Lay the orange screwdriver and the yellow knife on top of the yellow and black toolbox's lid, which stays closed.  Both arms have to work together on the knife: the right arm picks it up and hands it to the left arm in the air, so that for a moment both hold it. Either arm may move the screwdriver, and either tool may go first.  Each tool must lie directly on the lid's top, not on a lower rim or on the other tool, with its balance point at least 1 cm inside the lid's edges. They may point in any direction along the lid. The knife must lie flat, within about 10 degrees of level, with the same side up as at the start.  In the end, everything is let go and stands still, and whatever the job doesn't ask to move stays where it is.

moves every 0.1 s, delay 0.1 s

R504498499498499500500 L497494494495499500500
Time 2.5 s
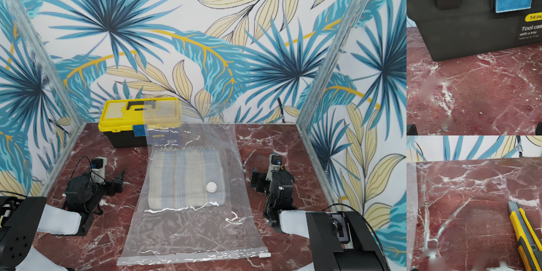C547 R566676371508538592600500492091 L417677369510529595599503488090

R508496499495499500500 L493489487491499500500
R513491498492497500493 L488479479485498501495
R517483500492496501493 L485477475480497501495
R518481501490495501491 L485484471474498501493
R517487499487494501494 L486496465469498500500
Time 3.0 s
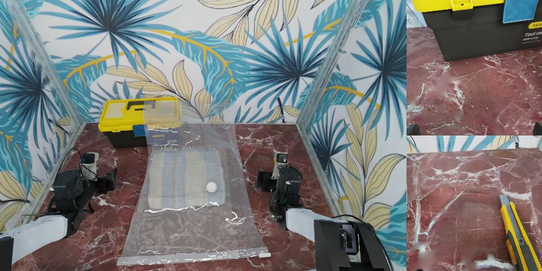C547 R572675370507545589600500492084 L413666365507536593600503492085

R515495496485493501493 L486508459465498500494
R515500494484492501495 L488511456465499500500
R515505493484492500494 L488510455466499499493
R515506494485491500500 L489508456469499499495
R508506495489493500500 L494507465477500499500
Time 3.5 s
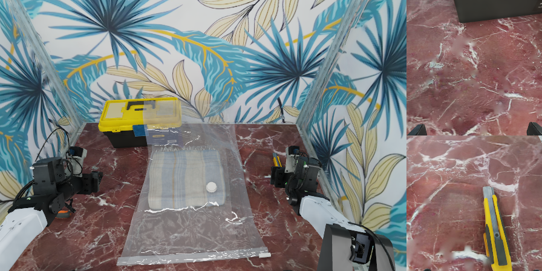C547 R581673369503559581600500496073 L406663354502565576600501497076

R507510495489493501500 L496506468480501499495
R506509496490494501500 L496505471482501499495
R510506499492495500500 L494499476484500499500
R508502500494495500500 L496498482488501499500
R505501500496495500494 L497500484489501499495
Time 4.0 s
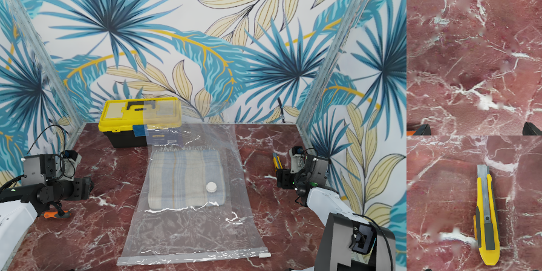C547 R585677367499570572600500501072 L402664345500580560600500500070

R504500501496496500494 L498501485490501499495
R504499502497497500500 L498498487491501499500
R505499503497497500500 L497497488492500500500
R506499502497497500500 L496496488493500500500
R506498502497497500500 L496497489493500500500
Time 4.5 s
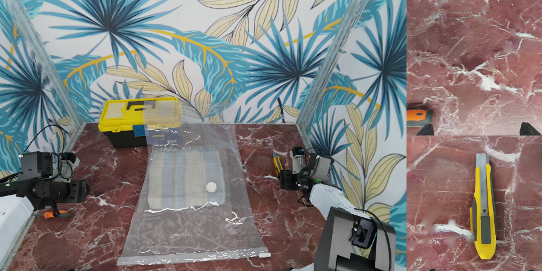C547 R587679367497574568600500504067 L401665340501586551600499500066

R504497502 L496497492494500500500
R502496503 L498497495496501500500
R501495503 L499496496
R501495503 L499495497
R501494504 L499495499
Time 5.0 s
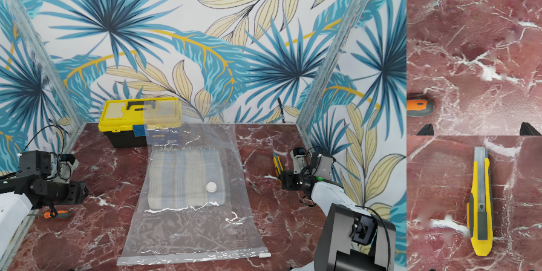C547 R588680366497576565600500505067 L401666338501589546600498501066

R502494504 L498494499
R501495504 L499495500
R500498502 L500498499
hold
hold
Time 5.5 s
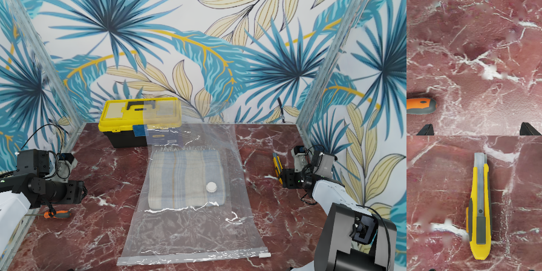C547 R588679367496575566600500506067 L400664338501589546600499500066

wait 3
R501501502501501500500 L497502501502494500500
R501503504502501500500 L495504501504489500500
R501505506 L491507501506482501500
R501506507504501500500 L488510499507477501500
R500508508504500500500 L486509500508473502500
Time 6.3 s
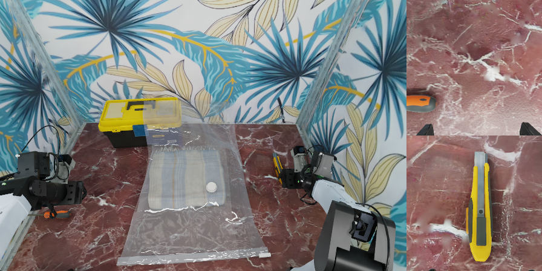C547 R588680368495575566600501506067 L399666337497588547600498509066

R500509508505500500500 L485508502509472503500
R499513508504501501500 L484508503510470504500
R498515508504501501500 L482508503510469504500
R498515509505501501500 L481507502510469505500
R499514510505501501500 L480506502511469505500
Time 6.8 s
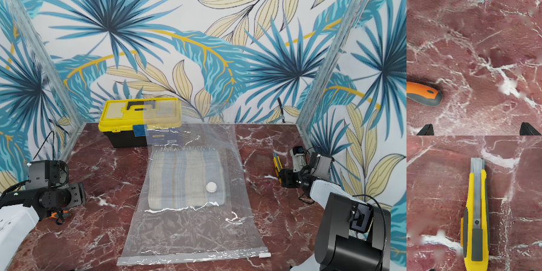C547 R589683372496572569600500506067 L395670337480585549592499538066

R499513510506501501500 L480506501511468506500
R498512510506501501500 L479507500510468507500
R498512509506501501500 L479509500509468507500
R497512509505501501500 L478511498508468508500
R496512509505500501500 L479511496508468508500
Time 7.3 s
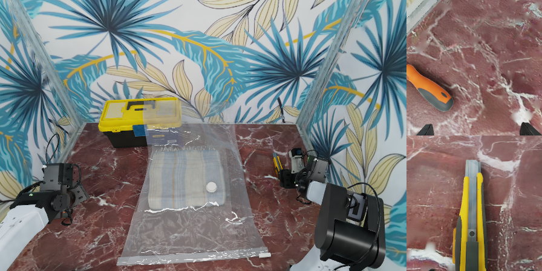C547 R590689375496569572600499505067 L390673337460579546575500566066

R496511508504500502500 L479510495508468509500
R495511507504500502500 L479510495508468510500
R494511506504500501500 L479510494507468510500
R495511505503500501495 L479509494507468511500
R494512504503500501495 L480506496508468511500
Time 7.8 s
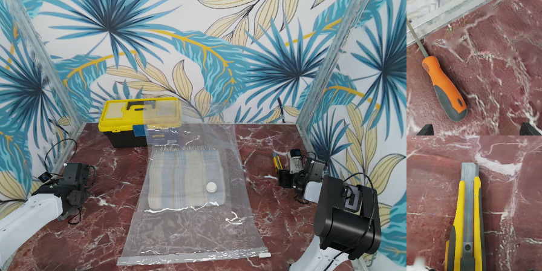C547 R591693379496566575600500506065 L385680336441574530548503588066

R494511503 L480506496507469511500
R494511502 L480509494506469511500
R494510501 L480517491504473510500
R494510500 L480521489502477508500
R494509500 L481520489502481507500
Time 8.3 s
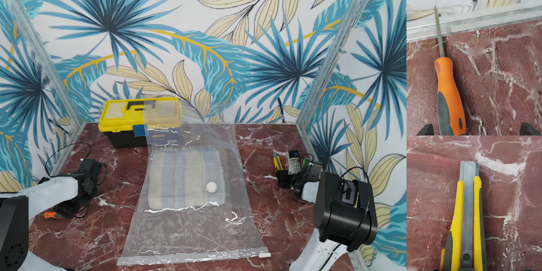C547 R591696381496565576600499506062 L380687338429569511516501599066

R494508499 L483512492502485507500
R494507499 L486509496503490507489
R494507499 L488507496502494506489
R494507499 L489507495501496506494
R494506498 L490507494500497506500
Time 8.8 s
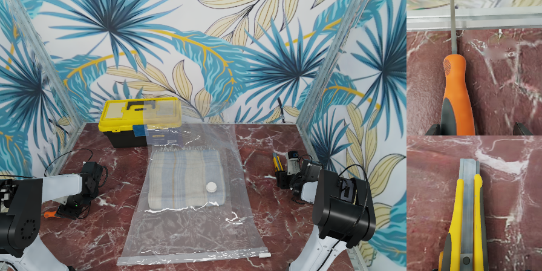C547 R591698381496565576600499506062 L376694337427568502503499600055

R494506498 L491509492499498505500
R495505498 L491510490498498505500
R494506498 L491510489497498505500
R495507498 L492509489496498505500
R495506498 L493507488496499505500
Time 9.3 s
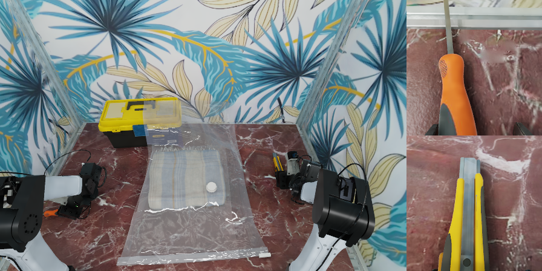C547 R591698382496565576600499506062 L375697338426568503501496600055

R495505498 L494504488496499505500
R495505497 L494502487496499505500
R495505497 L495502487495499504500
R495505497 L495502487495499504500
R495505497 L495502487495499504500
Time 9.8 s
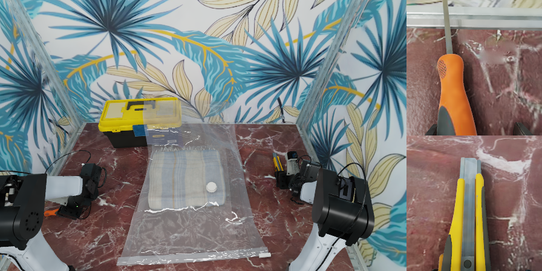C547 R590699382496564577600500506062 L374697338426567503500496600055

R497504497 L496502488495499504500
R498504497 L497502491496500503500
R500504497 L499502494
R500504497 L500502496
R500504497
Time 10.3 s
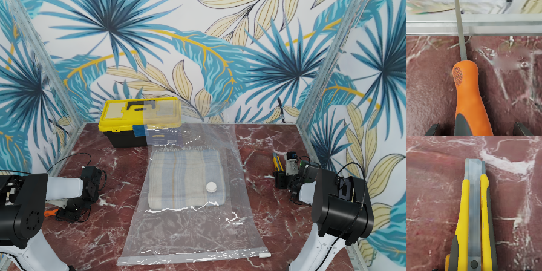C547 R589699382495563577600500506062 L373698335423564500500500600055

R500504497
R500504497
R500504497
R499504497
R499504498
R499504497
R499504498
R499503498
R499503498
R499503498
R499503498
R499503498
R499503498
R499503498
R499503498498500501460 L501501500500500499460
R499503498498500501460 L501501500500500499460
R500502498498501500460 L501501500500500499464
R501502499499501500466 L501501500500500499474
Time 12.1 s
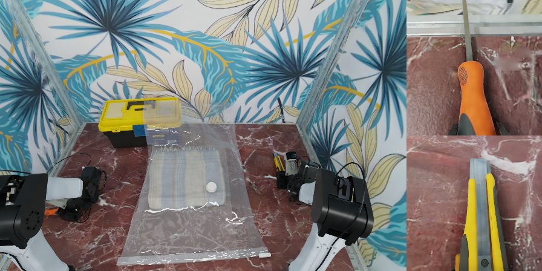C547 R589699382495563577600500506036 L373698335423563500500500600027

R501502499499500500466 L501501500500500499475
R501502499499500500466 L501501500500500499475
R500491498499499500490 L508489500500502499490
R500480497499497500490 L515477501500505499490
R498467495499494500490 L521463500500508499490
R497456495500491500490 L523450503502510500490
R490447496503487500490 L519437505504514502490
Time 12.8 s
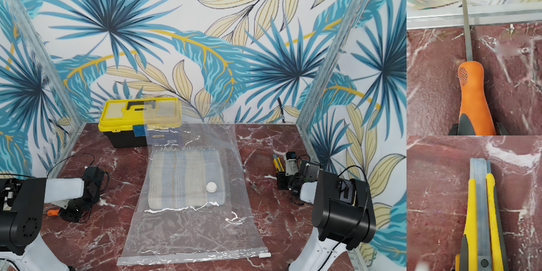C547 R588698379493568573600502508036 L377695334425566502506503600025

R485438500507483499490 L517431507504517503477
R480430503511480498490 L514426507504521504480
R477426506514478498490 L512423508503523504480
R473428505515476499490 L510424508502525505480
R470432503514476499490 L509425510502526505490
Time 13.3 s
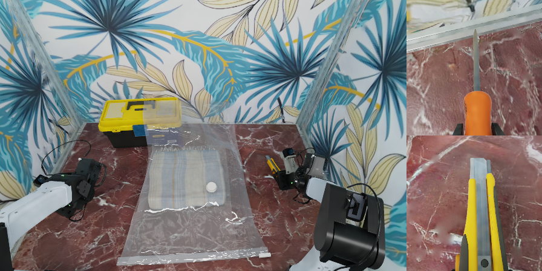C547 R580687372478573565596506526036 L385673334430568521529500596021

R467434501514475499490 L510431517502527505490
R464434501514475499490 L512435524503528504490
R466437501515476500490 L513443534503527504490
R468440502515477500490 L512449539505525504490
R474446503515481500490 L510455538506520503490
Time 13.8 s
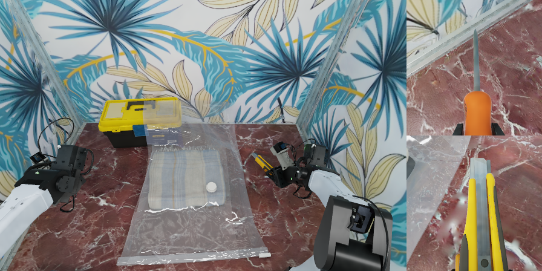C547 R568675368460572556586509550036 L390655341441569541559503581021

R475448504515483500490 L509460543508518503490
R475448505515483501490 L508462548509516503490
R475447505516483501490 L508460553511516502490
R474447506517483501490 L509459557512516502490
R473450505516483501490 L508459558513515501490
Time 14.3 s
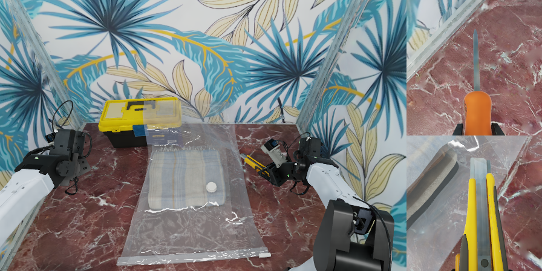C547 R559669365449572547575511565036 L394651354453572550577506564021

R472451505516483502490 L508460559514514502490
R480454508516487502490 L505463545514510502490
R481457508516488503490 L505463545514509502490
R479459507515487503490 L505462548514509501490
R473458507515485503490 L505461558515510501490
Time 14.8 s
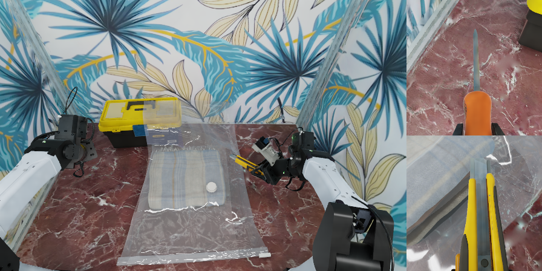C547 R550664362442571539564511576036 L398650369463574557587505550021

R479460509515487503490 L503463546515507501490
R478463509514487504490 L504463545514507502490
R477467508513487504490 L504462548514508502490
R472466507513485504490 L505461557515509501490
R468465506513484505490 L505465558514510501490
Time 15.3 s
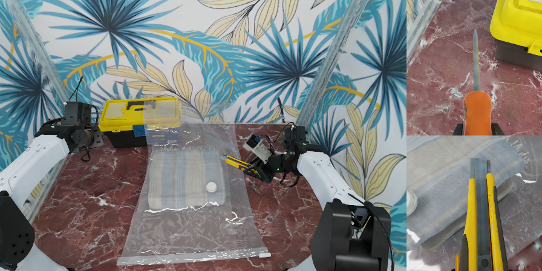C547 R542660361436570531552510585036 L401650384472574561592503539021

R467465507513483505490 L505465558514510501490
R469467507513484505490 L505463553514510501490
R467468507512483506490 L508464553514511501490
R464469506512483506490 L512468554513512500490
R468470507512485507490 L512470547512511500490
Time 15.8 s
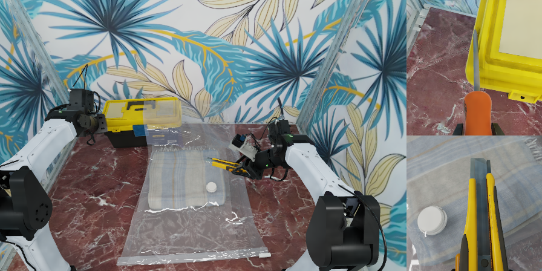C547 R530658359431570518534510593036 L401649402478572566596502529021

R465470505512484507490 L515475546511512500490
R461470505511482507490 L519479546509514499490
R455470505511480508490 L522483548509515498490
R452471504510479508490 L524490544508515498490
R467473504510485508490 L525490529507513498490
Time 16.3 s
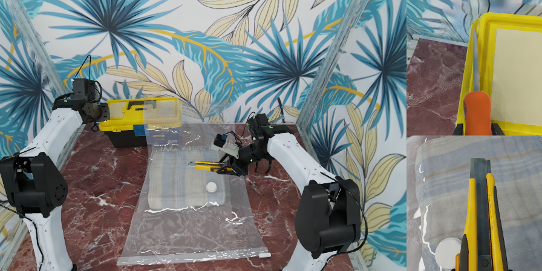C547 R516657358428570502513510599036 L399649419482569570597503522021

R471472504510486509490 L526492521506512497490
R474472504509488509490 L526493516506511497490
R472472506509488509490 L526494517506511497490
R474473505509489509490 L526495516506510497490
R478474504508491509490 L526496515505510496490
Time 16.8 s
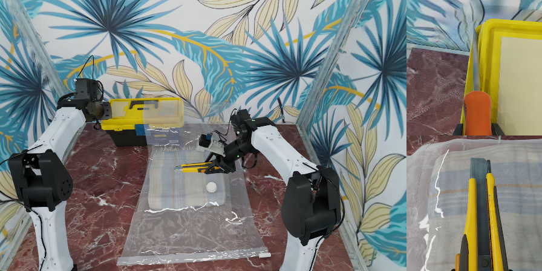C547 R506656357428569491496509600036 L399652423484568571598503519021

R482474505508492509490 L525496513505509496490
R482474506508493510490 L525496512505509496490
R483474506508494510490 L525496511505509497490
R483474505508494510490 L525497511504509497490
R483474506508494510490 L525499511504509497490
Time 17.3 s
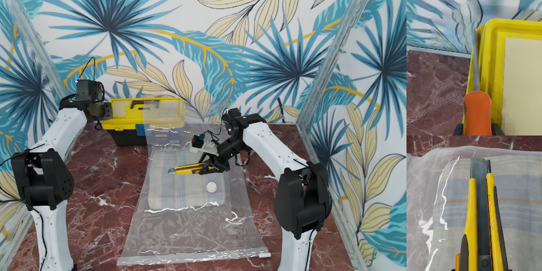C547 R501656356429569485488509599036 L399653425485568572598503518021

R483474507508494510490 L525500510504509497490
R486475507508496510490 L524500510504508497490
R489475507508497509490 L524500509504508497490
R492475507508498509490 L524500508503508497490
R492475508508498509490 L524500507502508497490
